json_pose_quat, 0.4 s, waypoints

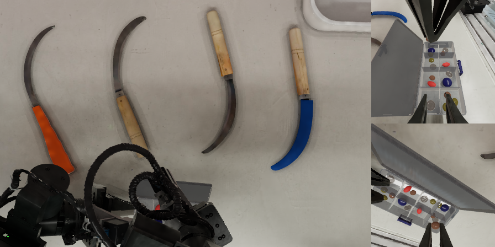R 155 -26 70, 15 4 -99, 50 -87 4, 9. L 156 63 33, -6 -88 -47, -100 8 -2, 24. Camera 277 0 676, 7 -3 -100, 0 -100 4
{"right": {"position": [0.155, -0.026, 0.070], "rotation": [0.002, -0.963, -0.259, -0.076], "gripper": 0.009}, "left": {"position": [0.156, 0.063, 0.033], "rotation": [0.371, 0.576, -0.635, 0.357], "gripper": 0.024}}

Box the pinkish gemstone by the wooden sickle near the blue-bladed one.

{"right": {"position": [0.155, -0.014, 0.054], "rotation": [0.008, -0.984, -0.108, -0.139], "gripper": 0.003}, "left": {"position": [0.155, 0.065, 0.031], "rotation": [0.369, 0.581, -0.634, 0.352]}}
